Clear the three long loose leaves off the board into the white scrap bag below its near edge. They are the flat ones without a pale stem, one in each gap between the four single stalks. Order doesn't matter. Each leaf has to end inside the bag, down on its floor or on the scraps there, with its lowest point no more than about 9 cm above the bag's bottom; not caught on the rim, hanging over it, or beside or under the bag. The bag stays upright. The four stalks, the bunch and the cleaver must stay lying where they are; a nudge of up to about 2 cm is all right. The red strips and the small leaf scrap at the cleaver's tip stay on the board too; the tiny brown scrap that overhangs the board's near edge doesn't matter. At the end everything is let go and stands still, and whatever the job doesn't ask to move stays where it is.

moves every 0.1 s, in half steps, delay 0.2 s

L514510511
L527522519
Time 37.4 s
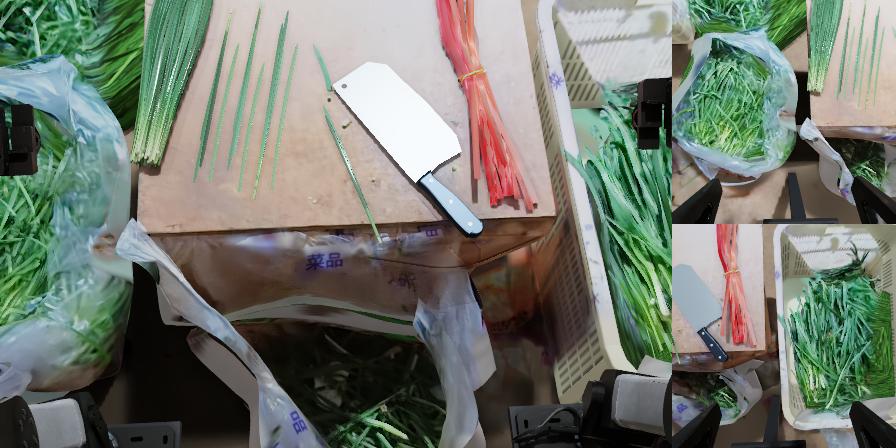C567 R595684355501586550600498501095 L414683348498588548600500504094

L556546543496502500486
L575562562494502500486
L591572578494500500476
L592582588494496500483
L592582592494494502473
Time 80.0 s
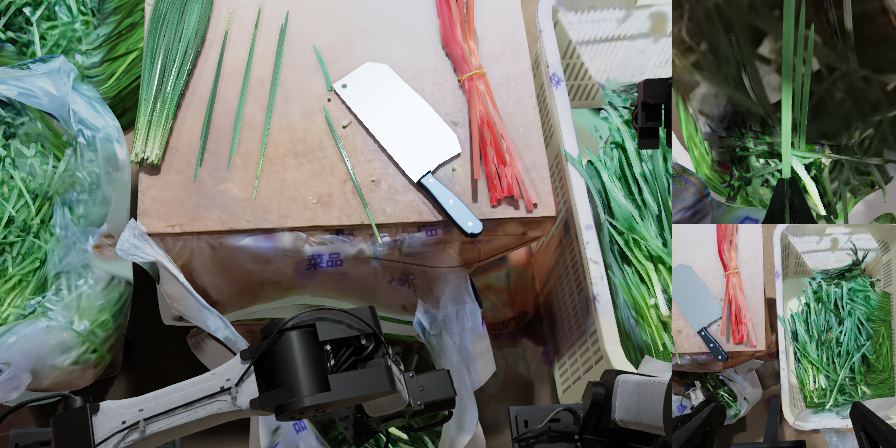C567 R595684355501587550600498501095 L513827303490599510580502559005

L502512496
L498500494
L494500494
L492500494
L490500494
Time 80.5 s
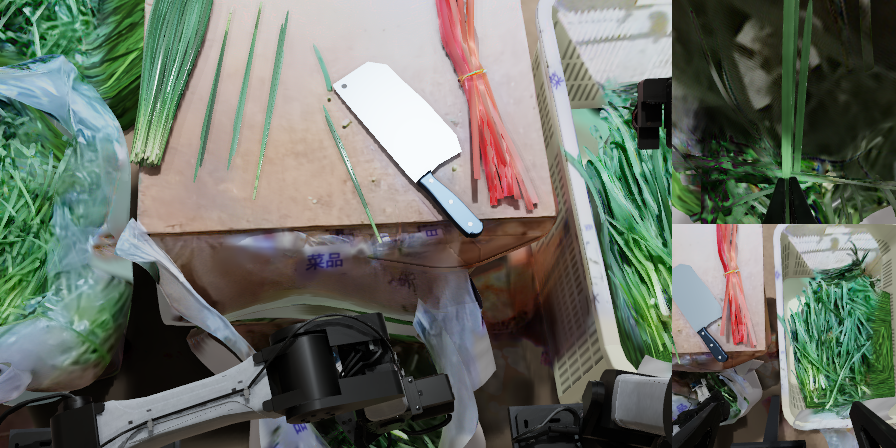C567 R595684355501587550600498501095 L514831303493599511580499560005

L490500494498502502514
L490500494498502502511
L490500494498502504508
L492500496
L494498498
L494498498
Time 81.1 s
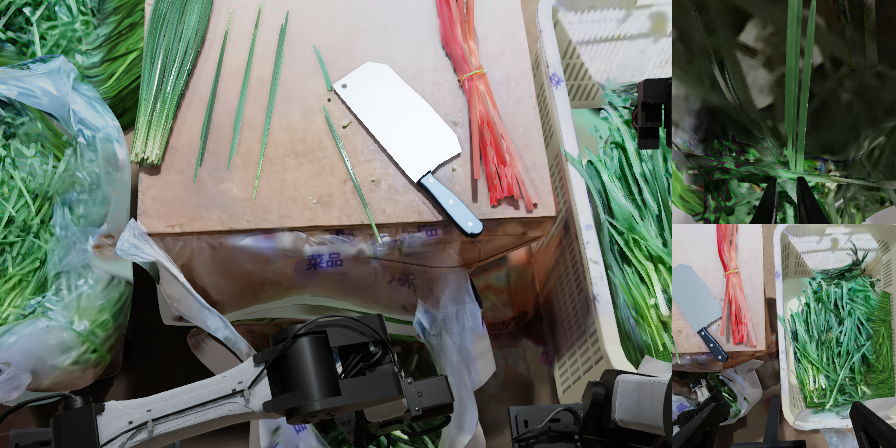C567 R595684355501587550600498501095 L514831303492599511581500559016

L494498498
L494498500
L496500500
hold
hold
hold
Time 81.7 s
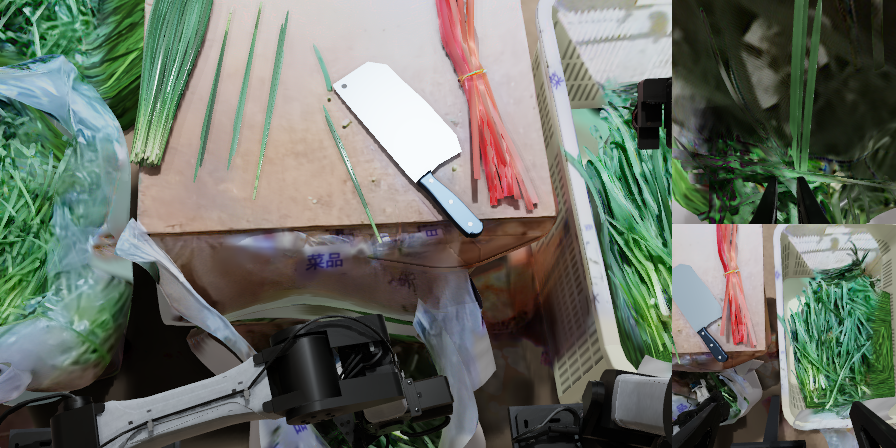C567 R595684355501587550600498501095 L513831302491599510581501559016

L502478500
L502456500
L504408502
L520360505502500494500
L534328510502500490500
L534322510502500490500
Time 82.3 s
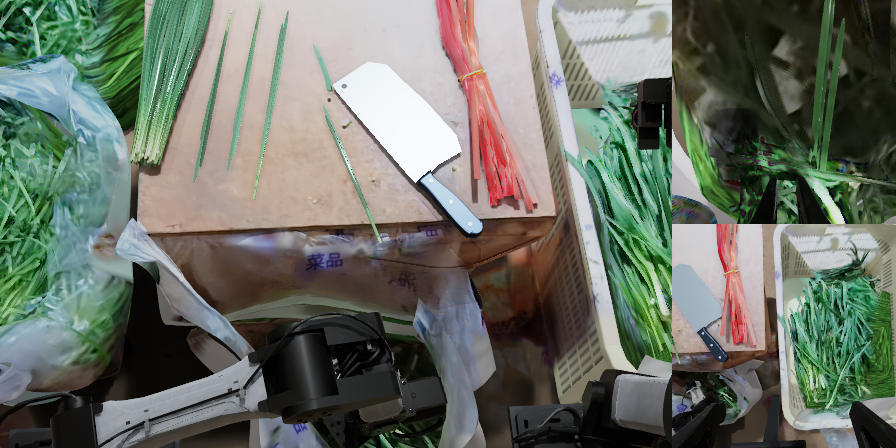C567 R595684355501587550600498501095 L509823301487599509581505559016

L518328507
L498336502
L488338499
L486336499
L486334499500504506517
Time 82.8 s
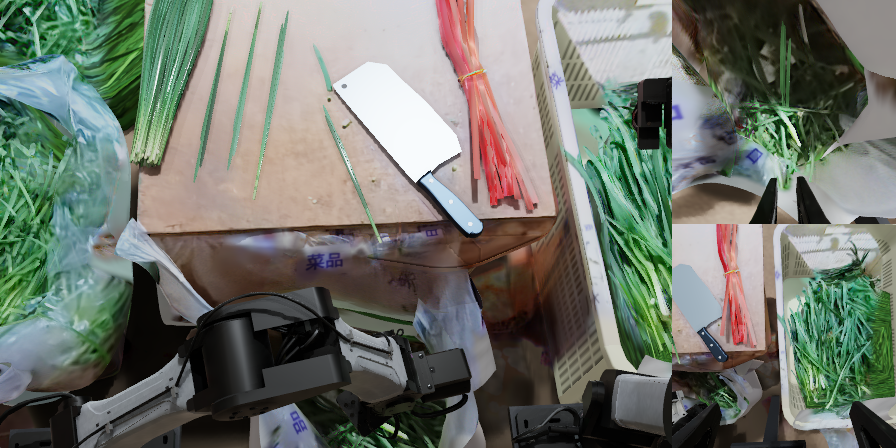C567 R595684355501587550600498501095 L515789303494599510581499559016

L490330502502510506517
L482328501504522504540
L468328503506532504540
L442348501508536506540
L430368503510536506529
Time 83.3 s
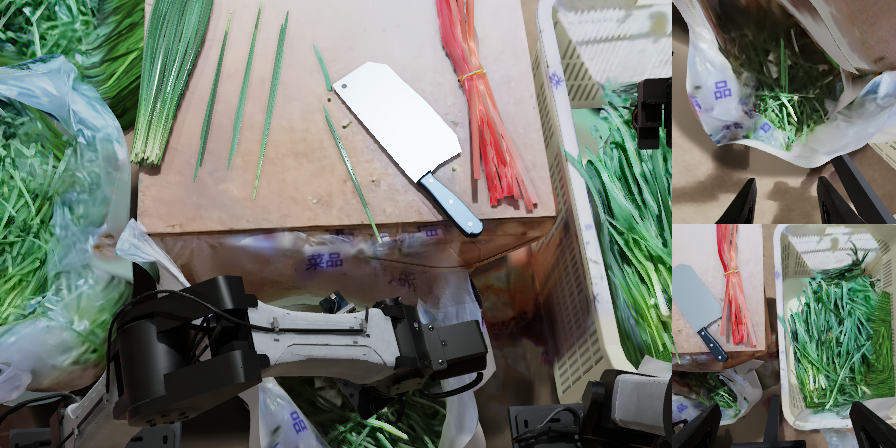C567 R595684355501587550600498501095 L513759302493599511585500553065

L432404503510530506517
L436436503508522506506
L458468506506514506500
L478484507506508504500
L494488510506504500500
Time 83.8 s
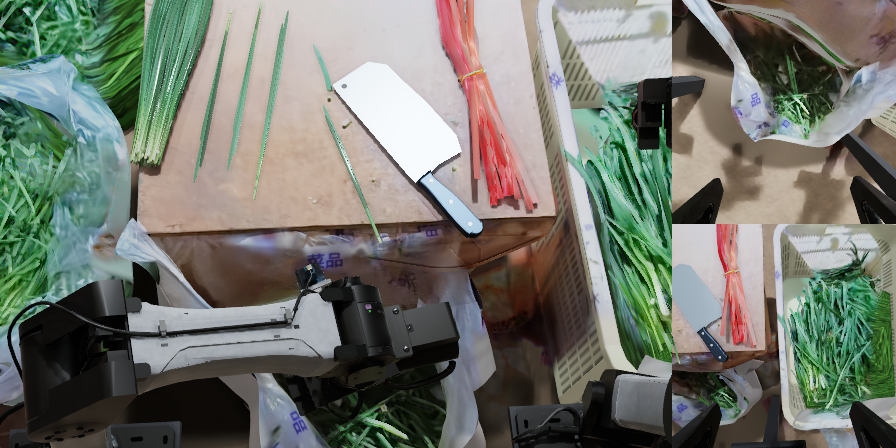C567 R595684355501587550600498501095 L502741301493599514593502537093

L500488510506502498500
L500488510506500496500
L502488510506500496500
L502488508506500496500
L502490508504500496500
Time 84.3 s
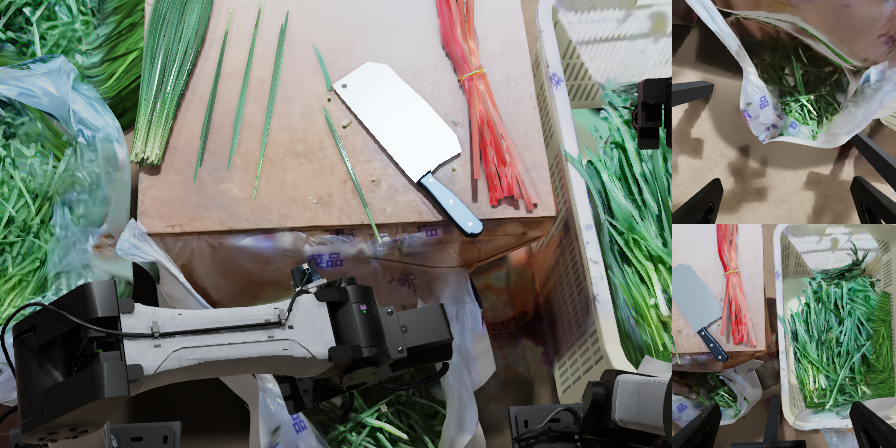C567 R595684355501587550600498501095 L501741302491599514593503536093

L502492504
L502496502
hold
hold
hold
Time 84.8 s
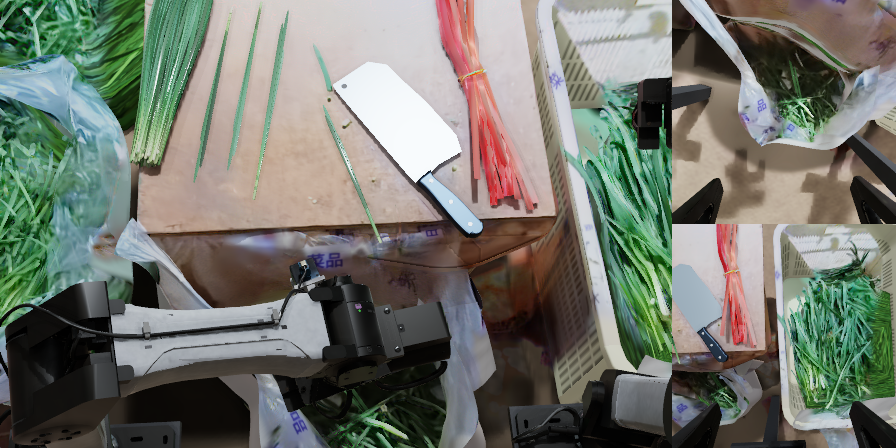C567 R595684355501587550600498501095 L501739302493598516593501536093

hold
hold
hold
hold
hold
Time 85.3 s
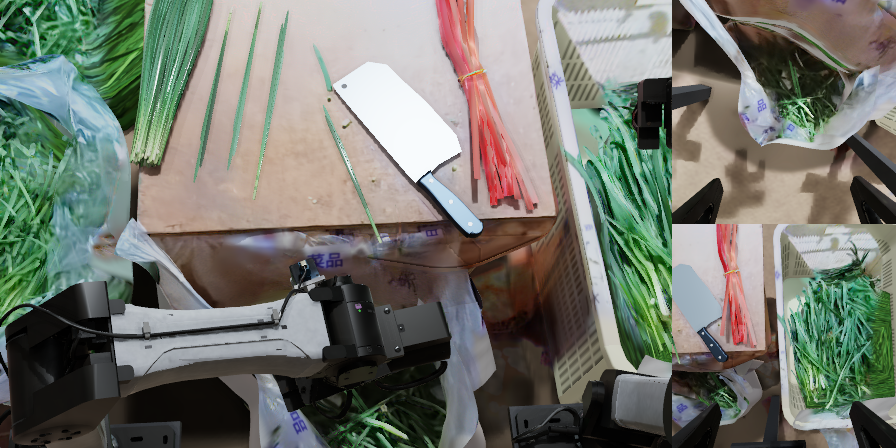C567 R595684355501587550600498501095 L501739302493598516593501536093

hold
hold
hold
hold
hold
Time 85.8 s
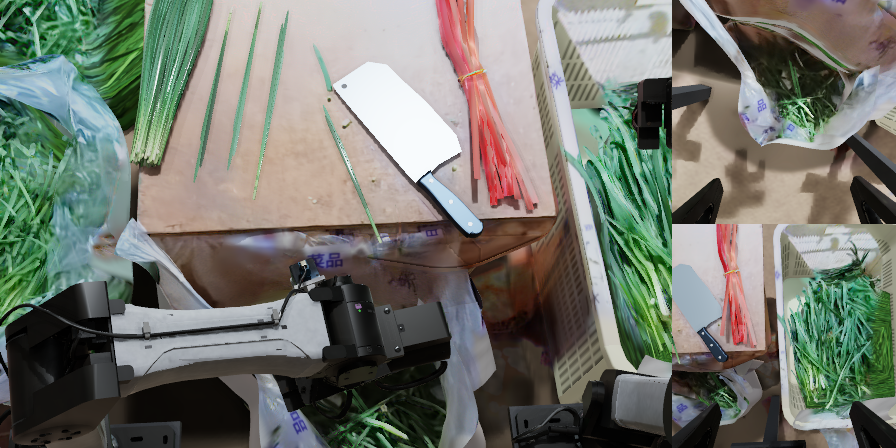C567 R595684355501587550600498501095 L501739302493598516593501536093

done
